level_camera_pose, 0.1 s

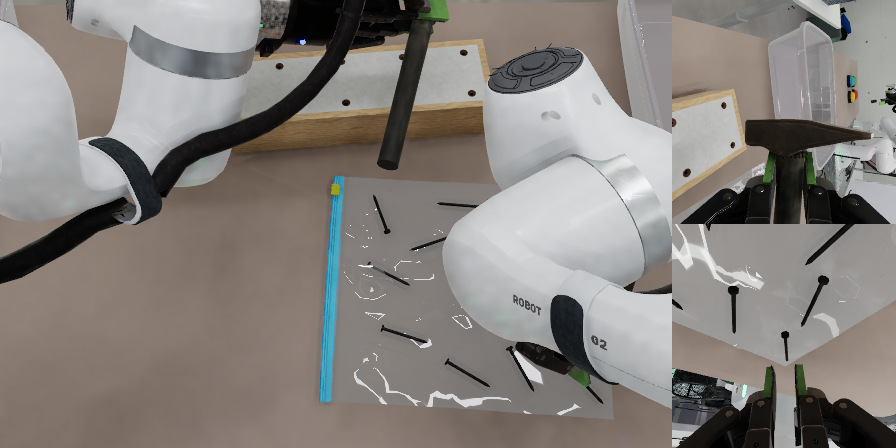R 243 805 254, 30 89 -36, 77 0 63, 17. L 93 677 570, 88 41 24, 45 -88 -13, 23. Camera 854, 0 89 45, 100 0 0
R561701313530589464577500563017 L523669392588541524545412487023

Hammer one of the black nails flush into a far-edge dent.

R561703313530589464577499563018 L523669392588541524545412487000
